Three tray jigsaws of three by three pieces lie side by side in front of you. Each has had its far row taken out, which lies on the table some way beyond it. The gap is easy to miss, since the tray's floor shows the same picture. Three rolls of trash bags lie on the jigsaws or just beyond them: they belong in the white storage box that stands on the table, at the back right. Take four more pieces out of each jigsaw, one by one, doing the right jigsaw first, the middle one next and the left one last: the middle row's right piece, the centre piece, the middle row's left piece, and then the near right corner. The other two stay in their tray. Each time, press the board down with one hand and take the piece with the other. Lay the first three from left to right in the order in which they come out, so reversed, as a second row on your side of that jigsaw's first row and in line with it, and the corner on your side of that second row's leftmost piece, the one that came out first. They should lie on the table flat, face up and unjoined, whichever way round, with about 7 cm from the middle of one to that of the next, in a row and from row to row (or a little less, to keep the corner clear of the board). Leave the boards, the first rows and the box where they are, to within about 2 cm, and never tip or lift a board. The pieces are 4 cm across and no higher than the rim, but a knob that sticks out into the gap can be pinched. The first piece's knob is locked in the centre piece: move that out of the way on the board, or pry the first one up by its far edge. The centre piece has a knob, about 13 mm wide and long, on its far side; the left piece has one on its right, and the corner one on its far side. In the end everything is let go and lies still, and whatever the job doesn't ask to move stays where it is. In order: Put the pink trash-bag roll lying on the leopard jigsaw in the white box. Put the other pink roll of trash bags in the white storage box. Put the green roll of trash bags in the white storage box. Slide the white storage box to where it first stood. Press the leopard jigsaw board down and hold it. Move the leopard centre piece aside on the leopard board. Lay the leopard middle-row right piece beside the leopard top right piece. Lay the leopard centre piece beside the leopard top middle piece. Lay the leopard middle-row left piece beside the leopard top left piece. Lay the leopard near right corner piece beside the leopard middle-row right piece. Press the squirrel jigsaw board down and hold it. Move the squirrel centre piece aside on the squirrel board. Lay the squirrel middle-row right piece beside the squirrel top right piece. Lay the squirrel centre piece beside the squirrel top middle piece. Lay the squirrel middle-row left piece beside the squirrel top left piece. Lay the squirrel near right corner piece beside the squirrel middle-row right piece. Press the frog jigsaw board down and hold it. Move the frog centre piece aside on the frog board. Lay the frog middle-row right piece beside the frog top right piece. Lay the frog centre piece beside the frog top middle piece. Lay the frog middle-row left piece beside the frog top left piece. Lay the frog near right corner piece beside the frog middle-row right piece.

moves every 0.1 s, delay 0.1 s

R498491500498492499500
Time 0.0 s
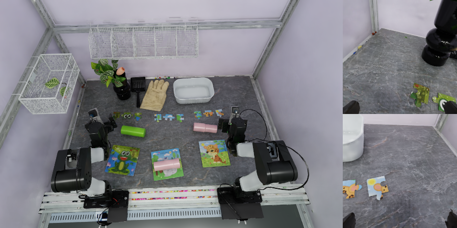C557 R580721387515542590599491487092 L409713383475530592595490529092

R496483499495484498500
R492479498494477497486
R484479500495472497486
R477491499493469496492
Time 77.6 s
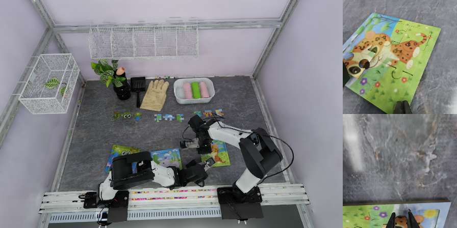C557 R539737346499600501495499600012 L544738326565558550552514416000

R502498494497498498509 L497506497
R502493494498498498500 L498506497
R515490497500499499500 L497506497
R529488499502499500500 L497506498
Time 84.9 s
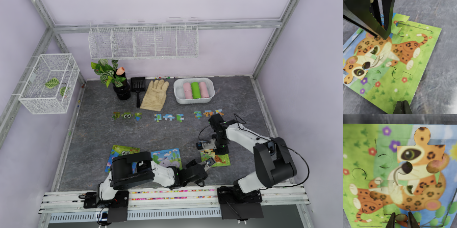C557 R559736344501600499493501600011 L544738326565558550552515416000

R484494525 L498506497
R479499530 L498506497
R477504532 L498506497
R484505521 L498505497
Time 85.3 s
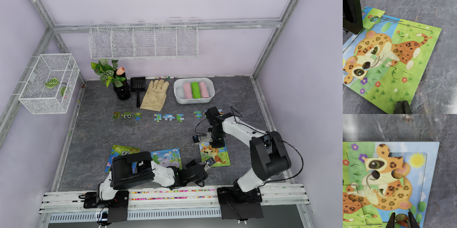C557 R553732354500600501493499600011 L544738326565558550552515416000

R484505521 L498506497
R483505523 L498506497
R478506531 L498506497
R483507522 L498506497
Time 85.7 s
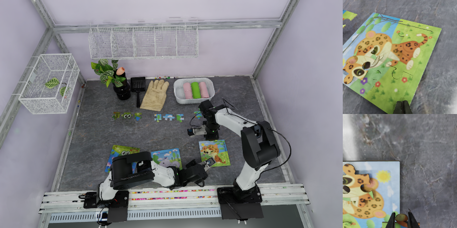C557 R547732363500600501493499600011 L544738326565558550552515416000

R484507520 L498506497
R483507521497501499500 L498506497
R478508530497501499500 L498506497
R483509521497500499500 L498506497
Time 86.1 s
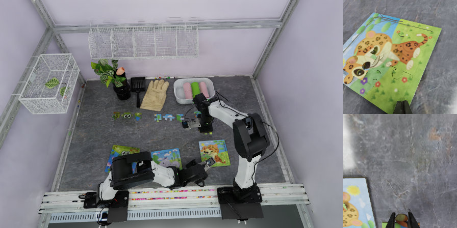C557 R541732373500600502494498600011 L544738326565558550552515416000

R484512519496500499500 L498506497
R483515519495500498500 L498506497
R483515520496500499500 L498506497
R485520514496500499500 L498506497
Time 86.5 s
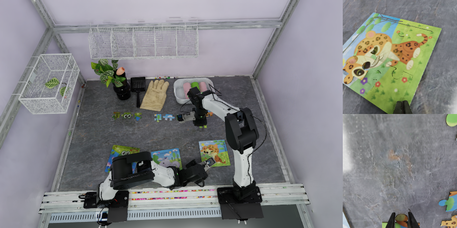C557 R535732383500600502495498600011 L544738326565558550552515416000

R490523506496499498500 L498506497
R493522502496499498500 L498506497
R495521500497499499500 L498506497
R498517498497499499500 L498506497
